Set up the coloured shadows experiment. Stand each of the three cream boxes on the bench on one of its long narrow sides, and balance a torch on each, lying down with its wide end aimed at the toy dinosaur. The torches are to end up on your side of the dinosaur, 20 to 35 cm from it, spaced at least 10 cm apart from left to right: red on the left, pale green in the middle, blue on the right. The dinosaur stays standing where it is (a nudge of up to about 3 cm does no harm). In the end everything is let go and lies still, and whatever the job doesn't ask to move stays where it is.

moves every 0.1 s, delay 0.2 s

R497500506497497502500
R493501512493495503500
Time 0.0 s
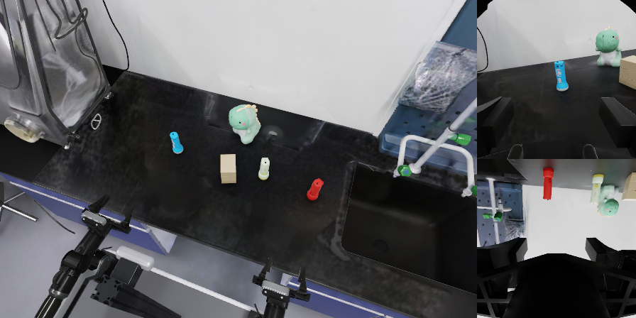C558 R540742302532510594405507531086 L398745354534512593408486535086

R485503528486489506500
R479503542481485508500
R472506557480483508500
R468509565481483507500
R464511572486485506500
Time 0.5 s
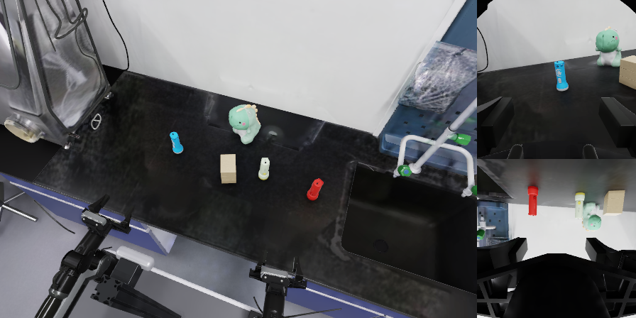C558 R533746313515534593401503515086 L398745354534512593408486535086

R462512575490487505500
R461512577496491503500
R460511577500493501500
R461508577504495499500
R461505577508497499500
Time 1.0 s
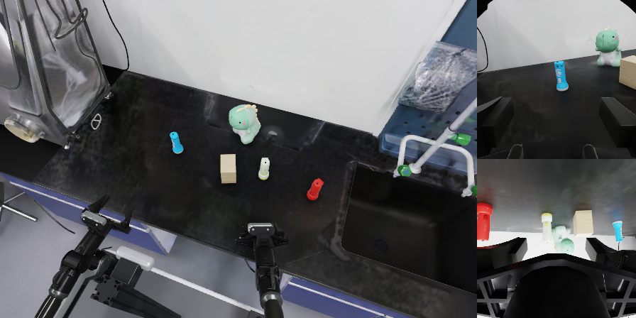C558 R517756343495552585400496497086 L398745354534512593408486535086

R461502576512498499500
R461500576514500499500
R461496575517501499500
R462492573519502499500
R470486558518503499500
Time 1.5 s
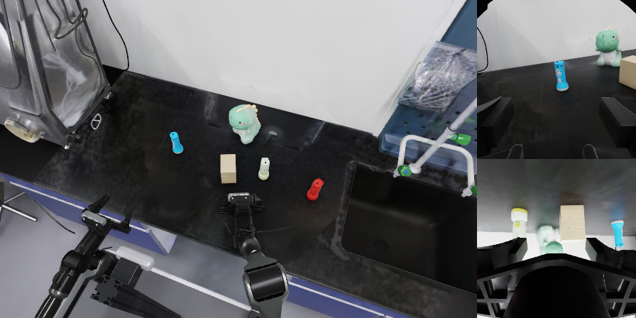C558 R500767374494546588400497495086 L398745354534512593408486535086

R477480543516502500500
R487473524513501500500
R494467513511500500500
R497463507509499500500
R497461506509499501500
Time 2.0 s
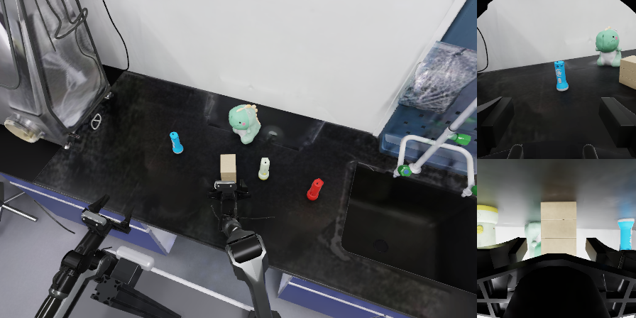C558 R492774389498538593400499498086 L398745354534512593408486535086

R497462505508499501500
R497462505508499501500
R497466504508499501500
R498474503506499501500
R499485501503499500500
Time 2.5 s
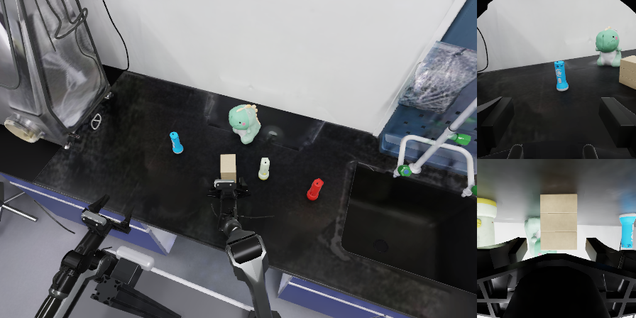C558 R492769391498533594400499499086 L398745354534512593408486535086

R498494500
R498499500
R499501500
R499502500
R499502500
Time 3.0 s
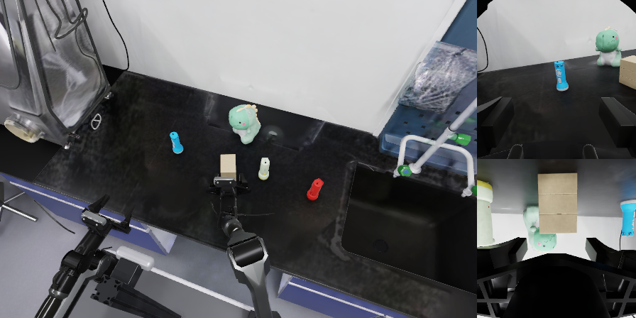C558 R492765391498530595400499498086 L398745354534512593408486535086

hold
hold
hold
hold
hold
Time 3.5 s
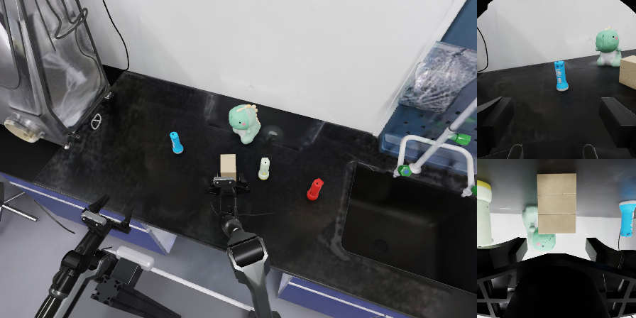C558 R491765391497530595400499497086 L398745354534512593408486535086

R500502505
R500503511
R500507520
R502512527
R504513528
R505512527
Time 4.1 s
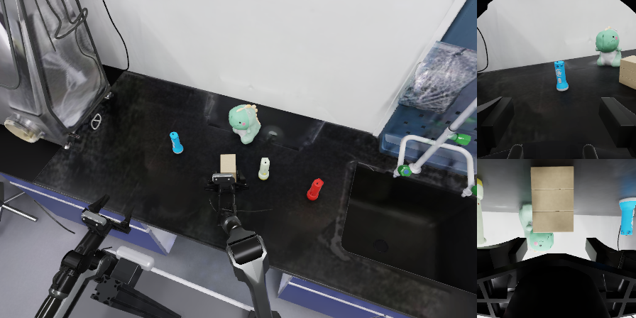C558 R489765397496529596400498497086 L398745354534512593408486535086

R505508521
R505506515
R506503508500501500462
R506502504500501500462
R506500502500501500477
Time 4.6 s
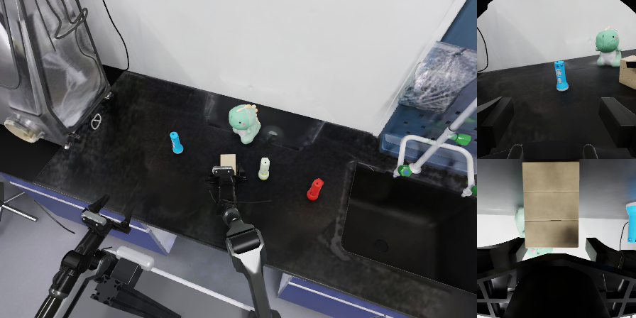C558 R489769405496530595400499496072 L398745354534512593408486535086

R505500502500501500492
R505499502500501500492
R505500502500501500492
R505500502
R504500501
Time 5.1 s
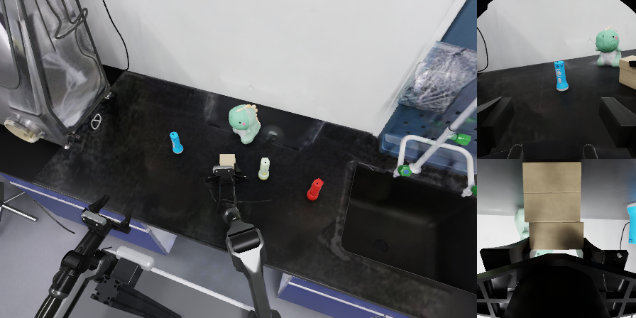C558 R490769405496530595400499496057 L398745354534512593408486535086

R503493498 L509496501501505505484
R501486495 L519492502502511510484
R500472491498500501490 L542484504506522519492
R500459487496499502490 L561472505512531526500
R494462471488494504490 L577462507522537529500
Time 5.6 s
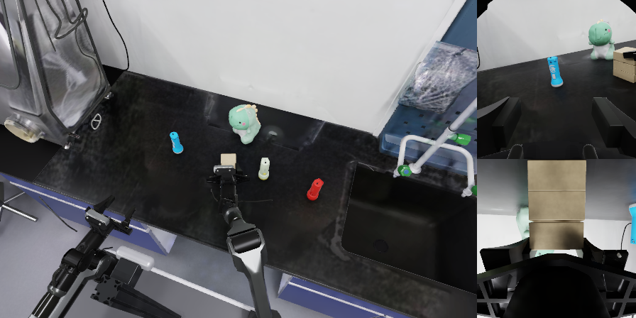C558 R491767405496532595400500496057 L403748354542520588414478546071

R488472455480488505490 L585459509528539528500
R482486443474481508490 L589466513533540524500
R477494437471477510490 L591473516534542520500
R475496438472473512490 L584486518529545512500
R473494441475469513490 L575495522524545505500
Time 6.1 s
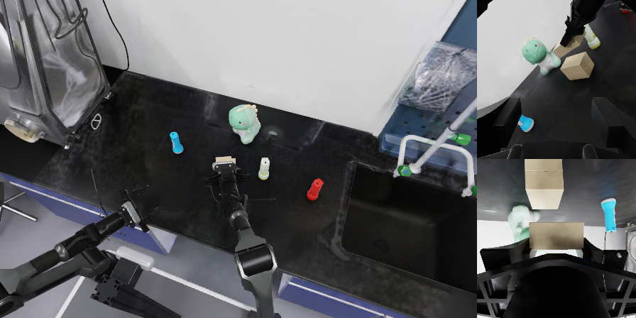C558 R486752389478552583402490480057 L436743358575525562470430565071

R472490448479467516490 L559501522516537498500
R470487452481465518490 L548498521512528493500
R473486462485470517490 L541492519508515492500
R476486468488476516490 L539486518506505492500
R479493477490485513490 L533481514505500493500
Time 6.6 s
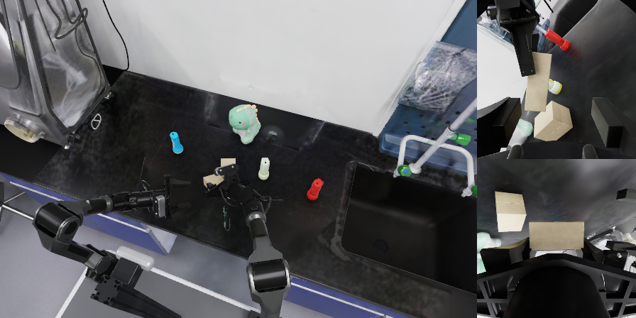C558 R481746372443563552420470448057 L461753365595524520508420559071

R481500483491491511490 L526477512504497493500
R481502486492494510490 L515475512504496494500
R478502486492493510490 L509475510504496494500
R476501485492493510490 L506474509505497495500
R475501485492493511490 L505474509505497495500
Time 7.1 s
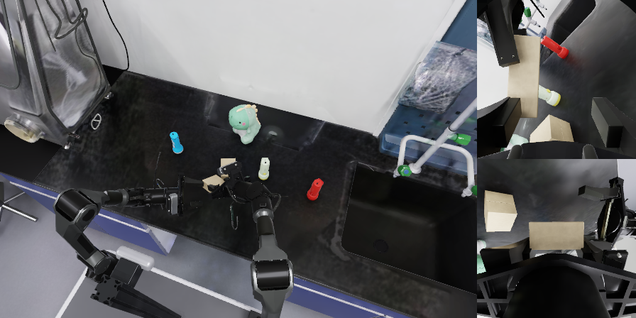C558 R483744371439563548424468444057 L469755366596523518508420559071

R476499484493493510490 L505473508505497494500
R477498484494493509490 L505472507505498494500
R479498483495492507490 L505474506505498494500
R479498482495492506490 L505475505505499494500
R479498482495492506490 L505475504504499495500
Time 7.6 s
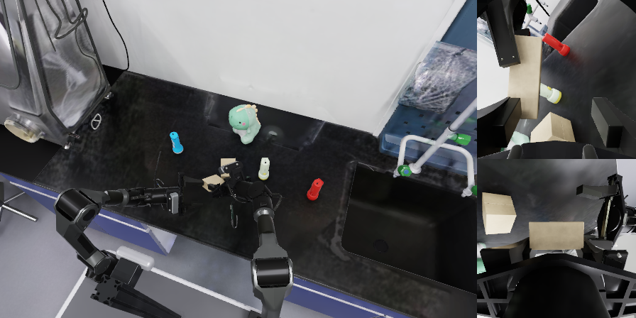C558 R482745372437561548424464446057 L469755367595523519508420559071

R479498482494492506490 L505475504504499495500
R479498482495492506490 L505475504504499495500
R478498482495492506490 L499474503504499495500
R478498482495492505490 L494473503504499495500
R479499482495492505490 L482472500504499495500
R481499482495492505490 L471473498504499495500
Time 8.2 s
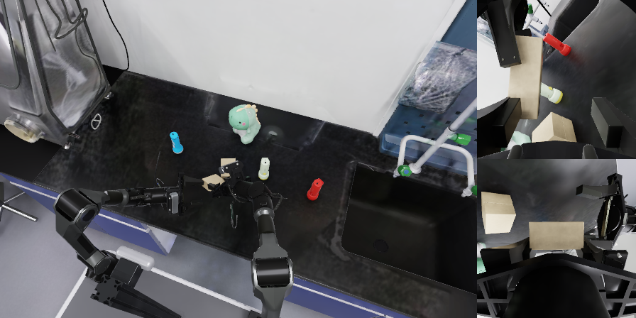C558 R482745372436561548424463446057 L469754367595523519508419559071

R485500485495494504490 L472476498503498495500
R494501491497496502490 L476479501501497496500
R501501497 L485483505501496497500
R508501504 L491485505501497497500
R511501509501505499490 L496486503501497496500
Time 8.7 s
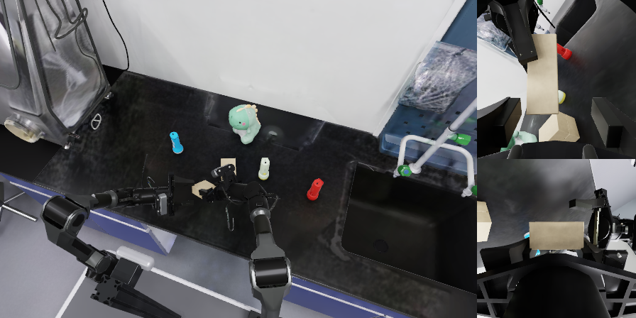C558 R474744365429559537433456440057 L461750365596521518507418557071

R510501509501505499490 L497486503501497496500
R509501508501504499490 L497486503501497496500
R506501505501503499490 L497485504501497496500
R503501503 L498487504501497496500
L499492504500498497500
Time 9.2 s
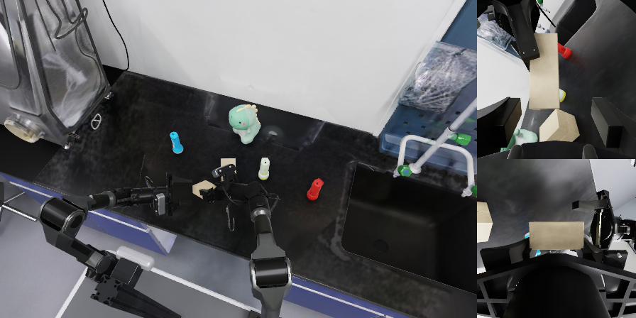C558 R476744366430560539431457441057 L459748365596520519507417556071

L499496503
L499499501
hold
hold
hold
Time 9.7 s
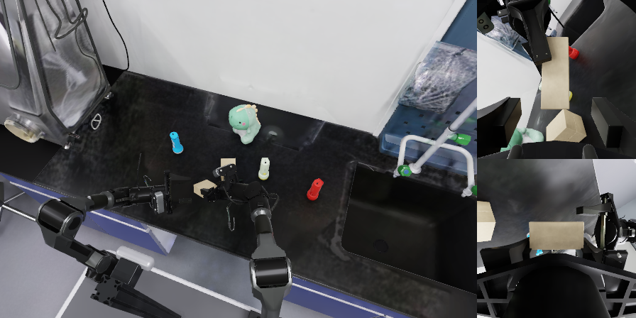C558 R476744366430560539431457442057 L459747365596518521503417556071

L506500502
L511501504
L522503506
L532506508
L530508508
L524508507
L515506505
